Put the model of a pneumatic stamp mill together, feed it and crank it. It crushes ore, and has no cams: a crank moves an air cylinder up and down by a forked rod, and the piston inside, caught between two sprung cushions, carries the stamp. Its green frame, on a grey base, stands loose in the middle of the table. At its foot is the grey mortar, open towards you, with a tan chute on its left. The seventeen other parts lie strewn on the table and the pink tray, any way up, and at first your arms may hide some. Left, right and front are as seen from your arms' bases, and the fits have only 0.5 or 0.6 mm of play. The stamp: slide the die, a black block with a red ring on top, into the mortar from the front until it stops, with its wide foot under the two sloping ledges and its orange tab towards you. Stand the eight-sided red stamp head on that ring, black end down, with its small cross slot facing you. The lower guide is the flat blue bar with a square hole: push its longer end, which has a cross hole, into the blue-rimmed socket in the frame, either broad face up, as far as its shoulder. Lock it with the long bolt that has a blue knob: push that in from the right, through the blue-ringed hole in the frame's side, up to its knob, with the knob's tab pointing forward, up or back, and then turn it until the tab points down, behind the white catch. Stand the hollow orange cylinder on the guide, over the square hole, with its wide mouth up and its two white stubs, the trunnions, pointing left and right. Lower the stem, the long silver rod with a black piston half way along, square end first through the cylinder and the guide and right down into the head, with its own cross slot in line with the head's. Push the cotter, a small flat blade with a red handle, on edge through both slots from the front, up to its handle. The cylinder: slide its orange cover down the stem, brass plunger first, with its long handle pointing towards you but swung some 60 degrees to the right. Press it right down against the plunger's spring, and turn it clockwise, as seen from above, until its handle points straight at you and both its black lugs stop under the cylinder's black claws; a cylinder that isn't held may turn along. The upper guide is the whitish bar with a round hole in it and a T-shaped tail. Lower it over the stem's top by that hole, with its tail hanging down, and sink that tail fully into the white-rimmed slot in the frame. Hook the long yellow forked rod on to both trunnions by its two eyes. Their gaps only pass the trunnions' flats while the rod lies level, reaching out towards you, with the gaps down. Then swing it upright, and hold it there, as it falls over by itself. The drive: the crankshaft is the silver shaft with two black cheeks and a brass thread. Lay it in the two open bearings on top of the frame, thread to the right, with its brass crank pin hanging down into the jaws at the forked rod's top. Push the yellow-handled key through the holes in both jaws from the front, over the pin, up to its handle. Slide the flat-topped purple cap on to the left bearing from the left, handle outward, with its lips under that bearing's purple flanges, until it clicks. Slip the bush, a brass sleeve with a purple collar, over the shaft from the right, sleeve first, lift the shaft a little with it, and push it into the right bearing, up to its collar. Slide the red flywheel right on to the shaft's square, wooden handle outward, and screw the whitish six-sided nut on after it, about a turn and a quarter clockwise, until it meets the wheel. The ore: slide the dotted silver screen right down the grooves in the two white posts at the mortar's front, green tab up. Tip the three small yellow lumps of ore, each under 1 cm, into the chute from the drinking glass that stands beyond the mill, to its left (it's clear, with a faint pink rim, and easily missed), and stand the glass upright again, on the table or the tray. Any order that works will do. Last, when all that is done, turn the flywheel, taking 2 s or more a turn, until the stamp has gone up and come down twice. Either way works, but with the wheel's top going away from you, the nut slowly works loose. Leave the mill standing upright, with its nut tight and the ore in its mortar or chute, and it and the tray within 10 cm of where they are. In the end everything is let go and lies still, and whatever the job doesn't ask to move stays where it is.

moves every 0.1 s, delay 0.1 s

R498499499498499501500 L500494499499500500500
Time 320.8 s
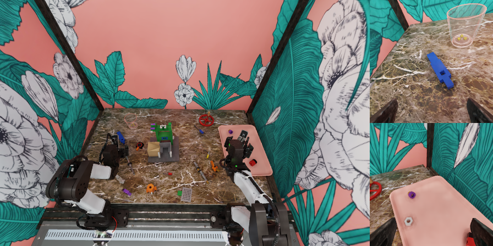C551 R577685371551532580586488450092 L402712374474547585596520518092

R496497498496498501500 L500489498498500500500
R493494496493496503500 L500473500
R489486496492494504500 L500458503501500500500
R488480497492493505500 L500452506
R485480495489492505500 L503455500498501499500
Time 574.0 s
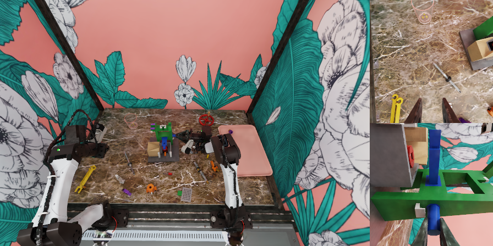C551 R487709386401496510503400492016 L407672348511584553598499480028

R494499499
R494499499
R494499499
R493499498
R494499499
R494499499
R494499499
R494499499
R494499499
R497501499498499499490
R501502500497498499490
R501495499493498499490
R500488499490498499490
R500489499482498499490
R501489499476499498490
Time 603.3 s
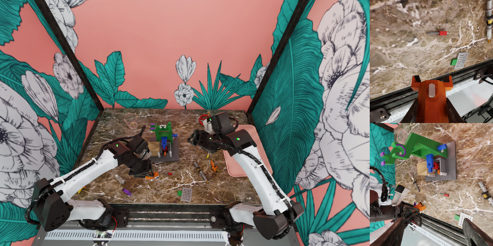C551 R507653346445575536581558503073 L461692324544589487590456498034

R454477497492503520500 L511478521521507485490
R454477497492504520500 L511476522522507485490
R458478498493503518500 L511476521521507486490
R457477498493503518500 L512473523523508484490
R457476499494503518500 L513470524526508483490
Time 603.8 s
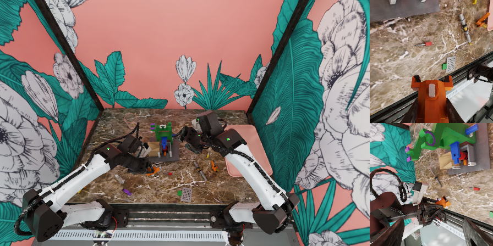C551 R492647344432566531568573493073 L462686326555584499583446485034

R460480501495504516500 L513467525528509481490
R464485504496505514500 L514463526530510480490
R473501507496505508500 L514460527531510479490
R478516509497505503500 L514459527532510479490
R482523509497503500500 L514458526532511480490
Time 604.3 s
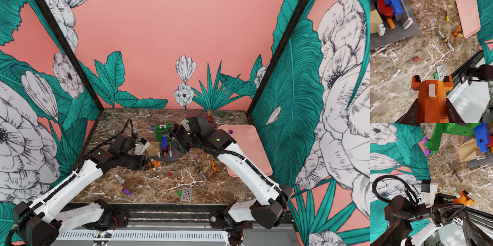C551 R479643344424558529556581483073 L463679330569572511571438466034

R483528507497502498500 L514456526533511480490
R486522506 L514454526534511480490
R488515504 L513454525535510479490
R493509503 L513452524536510479490
R496506502503500500500 L512450524537510479490
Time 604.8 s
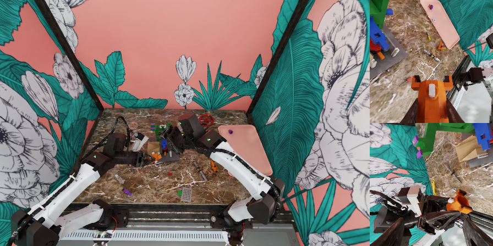C551 R474650347425560528556580479073 L464672335582554520555436446034

R499507500 L511448523537510480490
R500508499501500498500 L509448522537509481490
R500507498 L508455517531507485490
R501505497 L507460514528506487490
R501506496500499499500 L506463513526506487490
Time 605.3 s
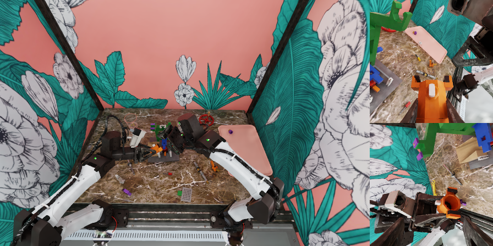C551 R474650347425560529556580479073 L465663340591533524539443428034

R501506495 L504468511523505489490
R501505495 L503469510521504490490
R502504495 L503469509521503491490
R501501495501498499500 L502471508519502492490
R501498495501498500500 L502475507517502493490
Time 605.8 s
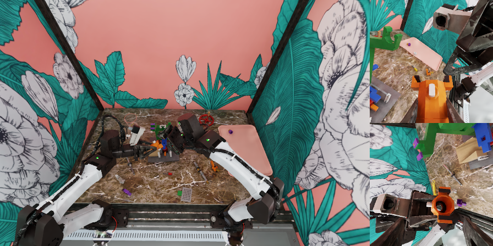C551 R474650347425560529556580479073 L466659341595522523531449420034

R500495494 L501478506515501494490
R499492494502497501500 L500479506514501495490
R499491494502497502500 L500481506513500495490
R499492495502497502500 L500481505513500496490
R499493495502497501500 L500482505513500496490
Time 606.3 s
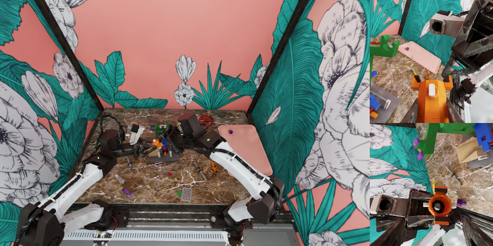C551 R474650347425560529556580479073 L466658342596518523529452417034

R499493495502498501500 L500483504512500497490
R499493495502498501500 L500483505512500497490
R500495495502498501500 L500483505512500497490
R500495495502498501500 L500483505512500497490
R500495495502498501500 L499483505512499497490
R500495495502498501500 L499483505512499497490
R500495495502498501500 L499483505512499497490
R500495496 L499483504512499497490
R500496496 L499483505512499497490
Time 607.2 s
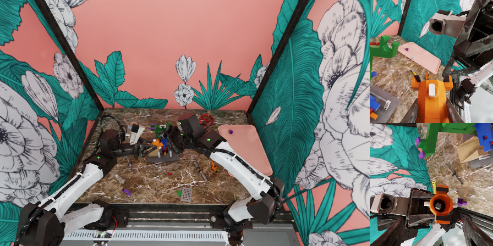C551 R474649347425559529556580479073 L467657342596518522528452417034

R499497497 L499484504511499497490
R499499498 L500484504511500497490
R499499498 L500485504511500497490
L500485504511500497490
L499485504510499497490
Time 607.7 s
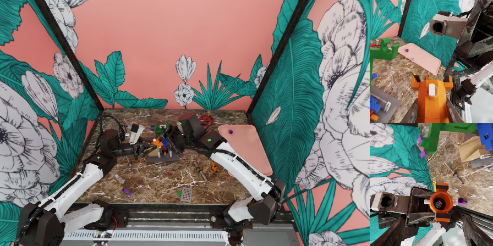C551 R474649346424559529555581480073 L467657342596517523528453416034

R499499498 L499486503510499497490
L499487503510499498490
L500487503509499498490
L499485504510499497490
L499486504510499497490
L500486504510499498490
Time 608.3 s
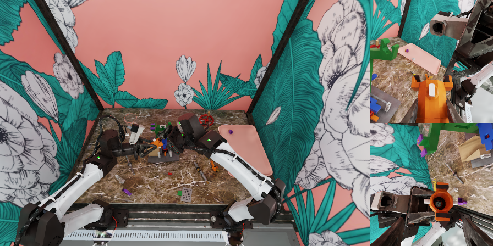C551 R474648346424559529556581481073 L467657342596517523528453416034

L500486503509500498490
L499486503509499498490
L500486503509499498490
L500486503509499498490
L499486503509499498490
L499486503509499498490
L500486503509500498490
L500486503509499498490
L500486503509499498490
L499486503509499498490
L499486503509499498490
L500486503509499498490
L500486503509499498490
L499486503509499498490
L499486504509499498490
L500486503509499498490
L500486503509499498490
L500486503509499498490
L499486503509499498490
L499486503509499498490
L500486503509499498490
L500486503509499498490
L499486503509499498490
L499486503509499498490
L500486503509499498490
L500486503509500498490
L499486503509499498490
L500486503509499498490
L500486503509499498490
L499486503509499498490
L499486503509499498490
L500486503509499498490
L500486503509499498490
L499486503509499498490
L499486503509499498490
R502502500498500500500 L500486503509499498490
R503504499496500501500 L500486503509499498490
R504507498495500501500 L499486503509499498490
R506508498493500501500 L499486503509499498490
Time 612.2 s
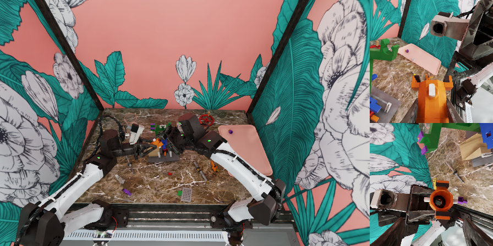C551 R474649345424559527556581481073 L467657342596516523528454416034

R505504499495501502500 L500486503509500498490
R506500501496501502500 L500486503509500498490
R506500501496502502500 L499486503509499498490
R505499502497502501500 L499486503509499498490
R505499502498502501500 L500486503509499498490
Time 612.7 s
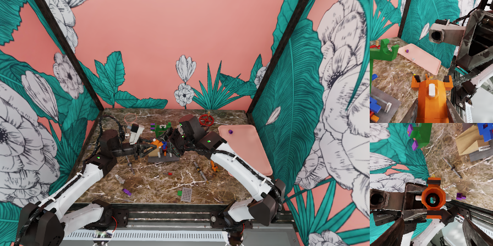C551 R474651344423559523555580478073 L467657342596516523528454416034

R504499503 L500486503509499498490
R504499503 L499486503509499498490
R504499503 L499486503509499498490
R504499503 L500486503509499498490
R504499503 L500486503509500498490
R504498504 L499486503509499498490
R504498504 L499486503509499498490
R504498503 L500486503509500498490
R503498502 L500486503509500498490
R503498502 L499486503509499498490
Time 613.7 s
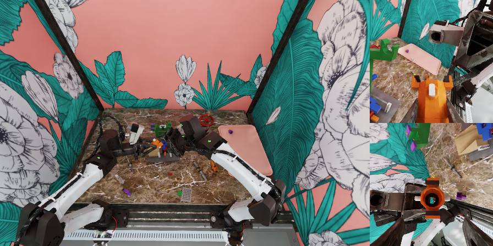C551 R475652344423559523555580476073 L467657342596516523528454416034

R503498502 L499486503509499498490
R503499502 L500486503509499498490
R503499502 L500486503509499498490
R503499502 L499486503509499498490
R503499502 L499486503509499498490
R503499502 L500486503509499498490
R502499502 L500486503509499498490
L499486503509499498490
L499486504509499498490
L500486503509500498490
R498502501 L500486503509499498490
R495503502 L500486503509499498490
R495503502 L499486503509499498490
R493505503 L499486503509499498490
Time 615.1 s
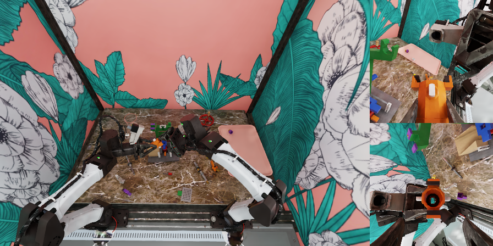C551 R475651345423559524554581476073 L467657342596516523528454416034

R492508504 L500486503509499498490
R491509504 L500486503509499498490
R490511505 L499486503509499498490
R489512504 L499486503509499498490
R490512504 L500486503509499498490
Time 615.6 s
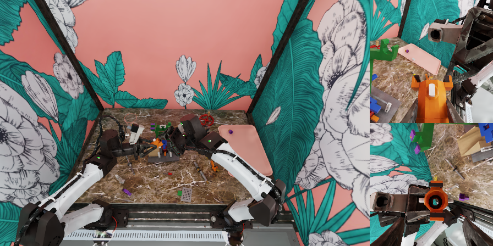C551 R474651345422557524552582476073 L467657342596516523528454416034

R492511502 L500486503509499498490
R493509502 L499486503509499498490
R494509502 L499486503509499498490
R494509502 L500486503509499498490
R494509502 L500486503509499498490
R494509501 L499486503509499498490
R494509501 L499486503509499498490
R495508501 L500486503509499498490
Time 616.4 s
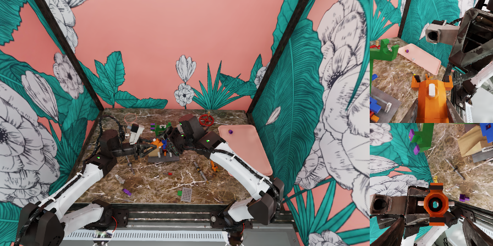C551 R473652346422558524553581476073 L467657342596516523528454416034

R497507501 L500486503509499498490
R497506501 L499486503509499498490
R497506501 L499486503509499498490
R497504501 L500486503509499498490
R497504501 L500486503509499498490
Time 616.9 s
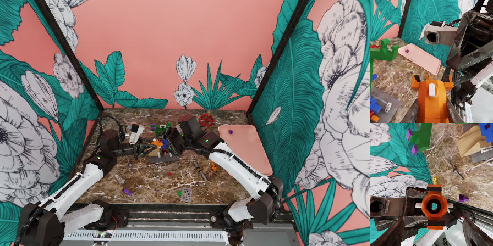C551 R473653346422558524553581475073 L467657342596516523528454416034

R498504500 L500486503509499498490
R498503500 L499486503509499498490
R498503500 L499486503509499498490
R498503500 L499487503508499498490
R498503500 L499488503507499498490
R498503500 L499489503507500498490
R498503500 L499489503507499498490
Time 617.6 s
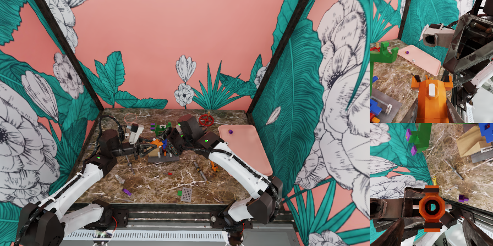C551 R473653346423558524553581475073 L467656342596515523528455415034

R498503500 L499490502506500498490
R499502501 L500490502506500498490
L500491502506500499490
L500491502505500499490
L500492502505500499490
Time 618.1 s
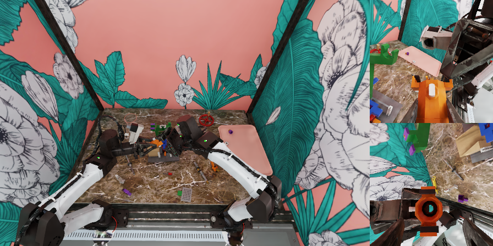C551 R472654346423559524554580475073 L466656343596515523528456414034

L500492502505500499490
L500492502505500499490
L500492502505500499490
L500492502505500499490
L500492502505500499490
L500492502505500499490
L500493501504500499490
L500494501503500499490
L500495501
L499495501
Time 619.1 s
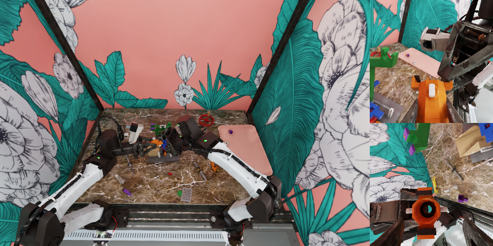C551 R472654346423559524554580475073 L466655343596514524527459413034

L499496501
L500496501
L500496500
L500496500
R499501501 L500496500
R496502501 L500496500
R494504502 L500496500
R492505502 L500496500
R491506501 L500497500
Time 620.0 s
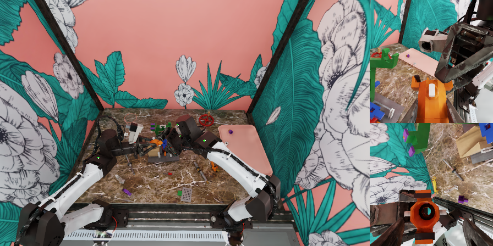C551 R471655347423559524554580475073 L466654343596513524527459413034

R490505501 L500497500
R492504500 L500497500
R492506500 L501497499
R491507499 L502497499
R491507498 L503497498
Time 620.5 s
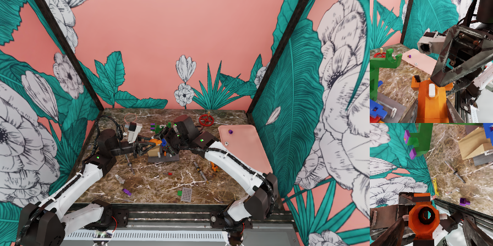C551 R469655348423558525553581476073 L465654344596513526529459413034

R491509498 L503497497
R490510497 L504497496
R490510497 L504497495
R491509496498498499500 L505497495501503499490
R492509495498498499500 L505497493501504499490
